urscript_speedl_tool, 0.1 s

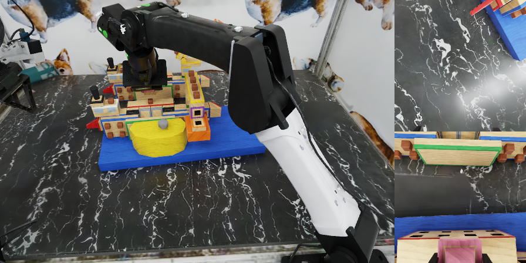R -126 365 578, -8 84 53, 99 2 12, 31. L -369 313 435, 17 97 20, 90 -7 -42, 50. Camera 505, 0 67 74, 100 0 0

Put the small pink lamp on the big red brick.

speedl(in_tool([0.000, 0.000, 0.000, -0.01, 0.02, 0.04]), a=5) # right
rq_move(255) # right
speedl(in_tool([0.000, 0.000, 0.000, 0.00, 0.00, 0.00]), a=5) # left
rq_move(113) # left
